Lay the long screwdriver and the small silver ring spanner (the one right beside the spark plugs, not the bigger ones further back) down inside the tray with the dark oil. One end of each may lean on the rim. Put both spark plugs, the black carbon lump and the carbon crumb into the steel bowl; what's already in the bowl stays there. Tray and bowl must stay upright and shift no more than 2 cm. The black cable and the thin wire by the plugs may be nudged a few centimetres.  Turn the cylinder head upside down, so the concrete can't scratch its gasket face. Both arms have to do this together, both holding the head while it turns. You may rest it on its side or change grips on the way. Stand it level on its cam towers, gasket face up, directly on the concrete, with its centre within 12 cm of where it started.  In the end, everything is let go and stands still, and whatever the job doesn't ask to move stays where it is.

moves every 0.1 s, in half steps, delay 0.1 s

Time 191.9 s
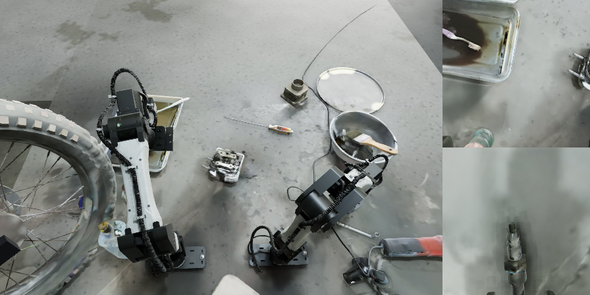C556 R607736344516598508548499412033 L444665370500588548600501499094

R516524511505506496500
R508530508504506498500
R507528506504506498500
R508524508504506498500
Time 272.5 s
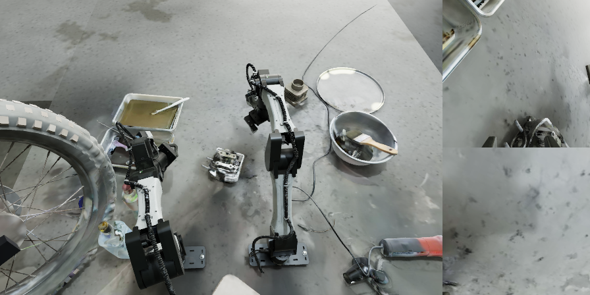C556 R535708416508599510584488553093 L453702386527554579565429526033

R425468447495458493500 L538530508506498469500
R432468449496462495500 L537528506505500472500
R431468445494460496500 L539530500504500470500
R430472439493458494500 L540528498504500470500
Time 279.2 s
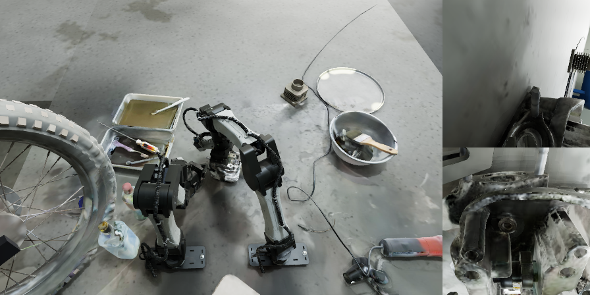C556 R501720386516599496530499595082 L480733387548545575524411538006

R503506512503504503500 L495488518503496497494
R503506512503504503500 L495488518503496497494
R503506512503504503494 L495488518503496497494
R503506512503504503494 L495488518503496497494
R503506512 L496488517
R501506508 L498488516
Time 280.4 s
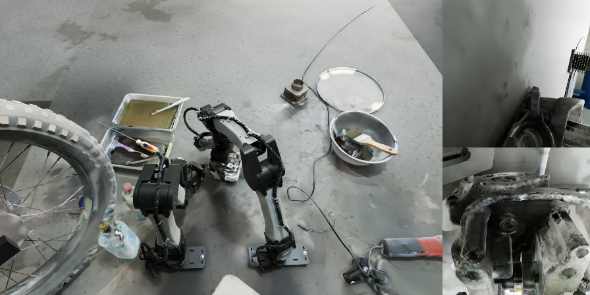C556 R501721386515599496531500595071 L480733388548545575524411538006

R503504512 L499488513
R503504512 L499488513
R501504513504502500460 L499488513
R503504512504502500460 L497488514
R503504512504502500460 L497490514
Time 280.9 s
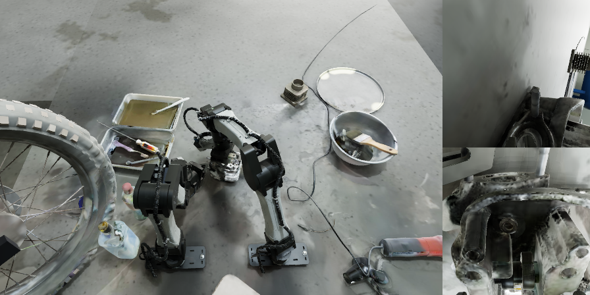C556 R501721386515599496531500595071 L480733388548545575524411538006

R501504513 L499488513
R503504512 L499488513
R501508508502502499490 L500490511
R500512504498500496490 L499494507500496496494
R498516501496498495490 L499496503
R497516499496498495490 L497496503
R497516499496498495490 L497496503
R498516501496498495490 L497496503
R498516501496498495490 L497496503
R498516501496498495490 L497496503
R498516501496498495490 L497496503
R497516499496498495490 L497496503
R497516499496498495490 L497496503
R498516501496500495490 L497496503
R498516501496500495490 L497496503
R498516501496500495490 L497496503
R498516501496500495490 L499496503
R498516501 L499496503
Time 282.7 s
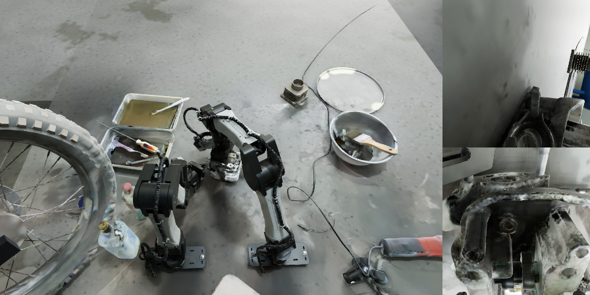C556 R501721386516599496530500595071 L480733388548545575524411538006

R500516500 L499496503
R499516498 L499496503
R499516498 L499496503
R499516498497500497514 L497496503
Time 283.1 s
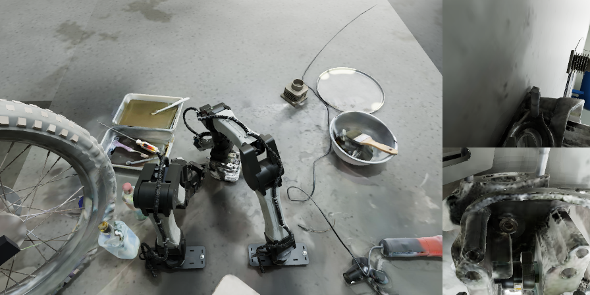C556 R501721386516599495530500595071 L480734388548545575523411538006

R499516498497500497512 L497496503
R499516498497500497511 L497496503
R497512499 L499494503
R497508497 L496494502
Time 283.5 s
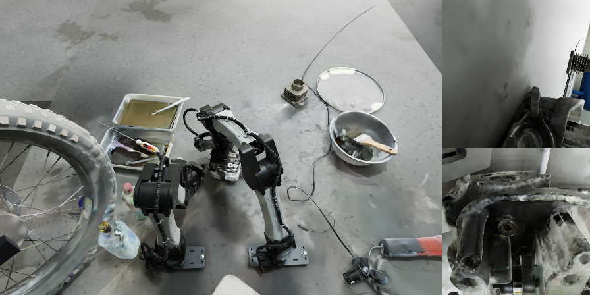C556 R501722386517598495530500595082 L480734388548545575523411539006

R497506497 L499494503
R497510499 L499496503
R499516498 L499494503
R499520498 L496494502
R500522496 L496496502
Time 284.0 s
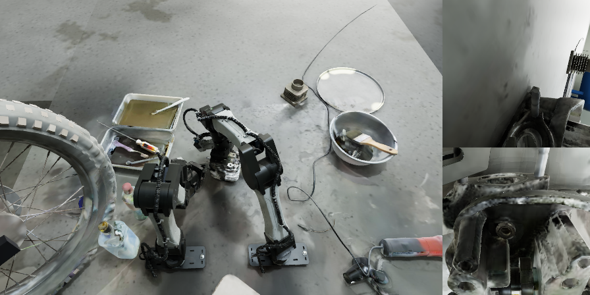C556 R501722387517598495530499595082 L480734388548545575523411539006

R501522491 L499496503
R501518491 L499494503
R501516491496500500493 L498494501
R501514493496500500493 L496494502
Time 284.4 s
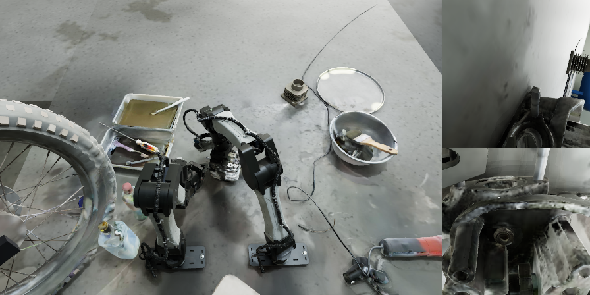C556 R501723387517598496530499595081 L480734388548545575523411539006

R501514493496500500494 L496496502
R501516493 L496496502
R502514495 L499496503
R502514495 L499496503
R502514495496502502490 L499496503
R502516495 L499496503
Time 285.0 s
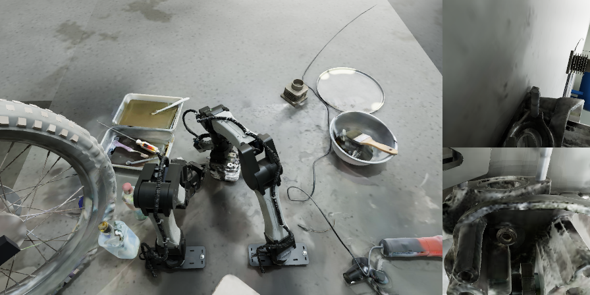C556 R500723386518598496529499596076 L480733388548545575522411539006

R502514495496502502493 L498496501
R503514497496502502495 L498496501
R503514497496502502495 L496496502
R503514497496502502495 L498496501
R503514497496502502460 L498496501
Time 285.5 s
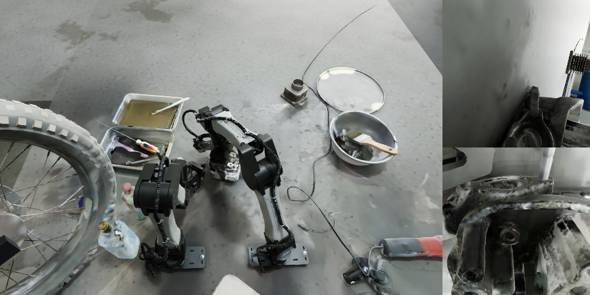C556 R500723386518598496529499596074 L480733388548545576522411539006

R503514497 L498496501
R503514497 L498496501
R503514497 L498496501
R503514497 L498496501
R503508497 L496496502
R501502497 L498496501
L498496501
L498496501
L498496501
L498496501
L498496501
L498496501
L498496501
L498496501
L498496501
L498496501
L498496501
L498496501
L498496501
R497476493496502506490 L501476497497502499494
R490448487496502511490 L508458492492506497494
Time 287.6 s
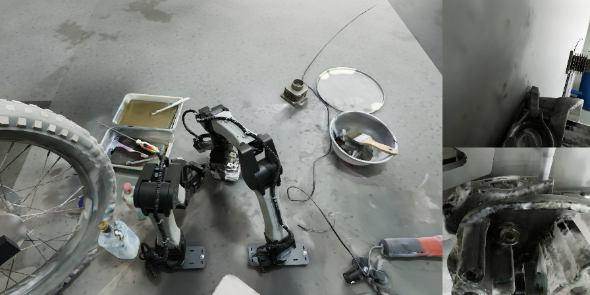C556 R500723386518598495529499596074 L480733388548545575522411539006

R495428489499510513490 L504440494496510502494
R500410489504518515490 L498424496502514506494
R491398508518522521490 L503404507513518505494
R481386528531524526490 L505386517521522504494
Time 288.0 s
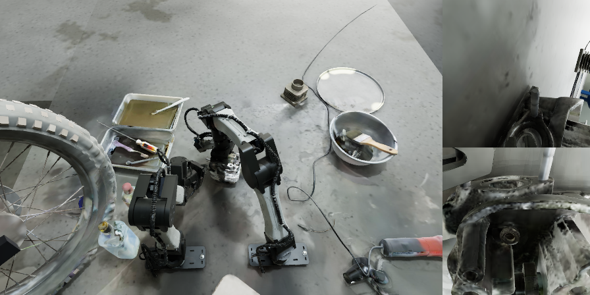C556 R500720384512598487531509595074 L479730386547553570528415545006

R486392528535530531490 L508384525529530507494
R490400528541536535490 L514382527535538511494
R496402526544542537490 L520388531540546511494
R495404524547546539490 L523394529540550513494
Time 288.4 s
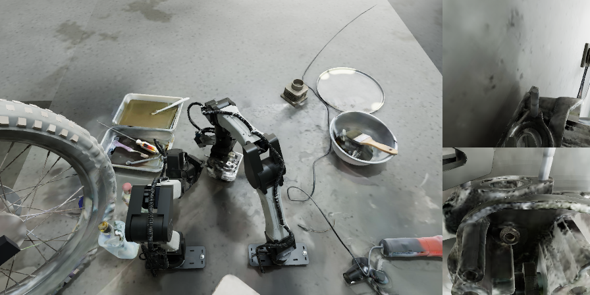C556 R499717384502599488538510592074 L478725387547556568539418542006

R493406525550544540490 L523400527540552511494
R491408525550544540490 L522404525540552511494
R490410528552542541490 L523406523540552511494
R490412528553540538490 L525406522541552509494
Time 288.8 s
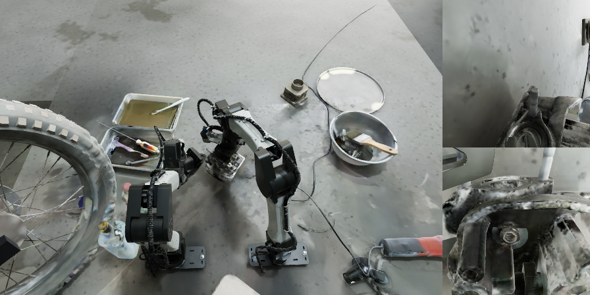C556 R500715383488599497553509585074 L479719390553556563555420525006

R490412528555540537490 L526408519541554509494
R489412531557540536490 L527406517543554508494
R488414529558538534490 L526404515544554507494
R487414530561536530490 L525402513546554506494
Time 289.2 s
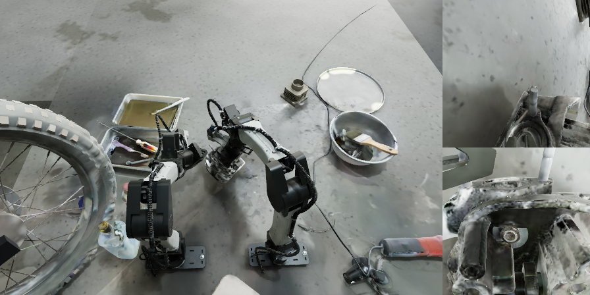C556 R500713380475596512568509573074 L481715393560557557567426504006

R487414532562536528490 L526404510548556505494
R490416533566536526490 L528404510550556505494
R489416535567536524490 L527404506551556502494
R491414534569536523490 L528404503551558502494
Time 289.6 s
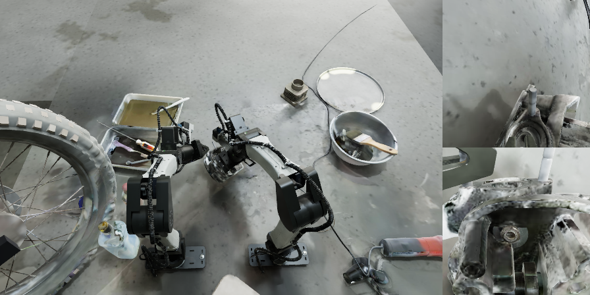C556 R500713379468591526577509563074 L482712394564557551572432486006

R492412536570538522490 L529402503553558501494
R495412539572540521490 L529402501555558500494
R497414538573540519490 L529404496556558498494
R498414540573542517490 L530406494555558496494
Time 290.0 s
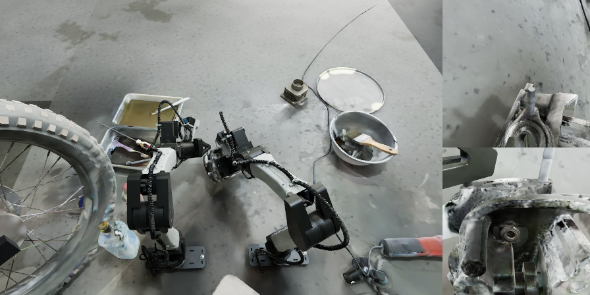C556 R498714377466582545587510549074 L484709394569557545572442462006

R500414539574544516490 L528406490555560496494
R501410539576544515490 L529404487556560493494
R503408538578546514490 L530402483558562493494
R505406537576548515490 L531400480559562490494
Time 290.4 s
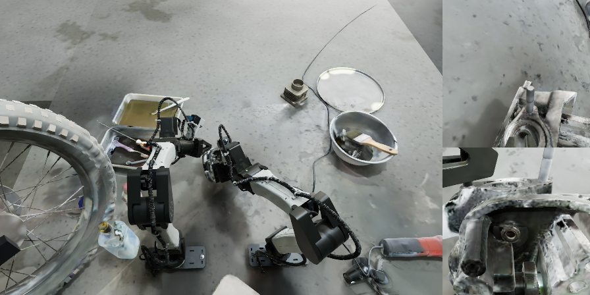C556 R496716376469572562593509536074 L485707393573556538566453442006

R507418536575548511490 L531400476558562488494
R508428534571548509490 L532400473560562487494
R509430531569548509490 L532404469559560485494
R509430527568548510490 L531406467557560482494
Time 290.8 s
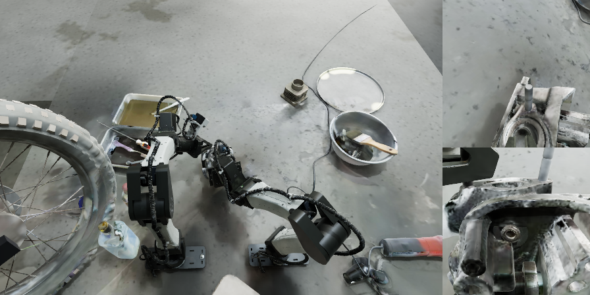C556 R494716376475560576596507526074 L486705393576556533557465426006

R514430522564548507490 L532406462555560481494
R517430519562548508490 L535406459553560477495
R518430516561546506490 L534408457552558475494
R518432512559544505490 L533410455552556473494
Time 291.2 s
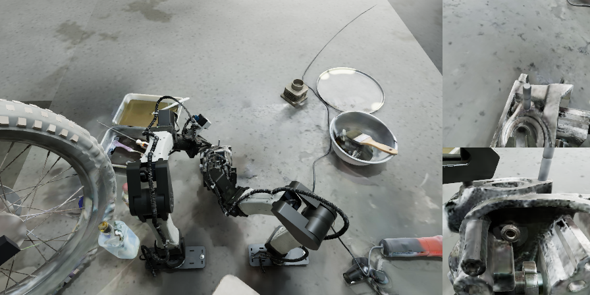C556 R491718377486544589599506512074 L485703392579555527543481412006

R516428511556542504490 L532412453549554472494
R513424510555540500490 L530412454548552471494
R512428508551538502490 L529412457548550471494
R511430506548536501490 L528416460547548469495
